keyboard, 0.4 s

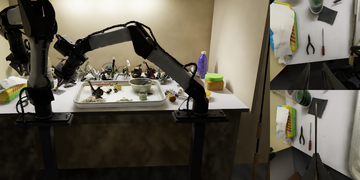R -347 376 1121, -56 78 26, 82 58 3, 3. L -488 318 1105, 2 97 23, 100 0 -9, 34. Camera 470, 0 34 94, 100 0 0

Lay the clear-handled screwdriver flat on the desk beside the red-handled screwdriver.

R> d5 f48 s2 k1 e1 l4 x3
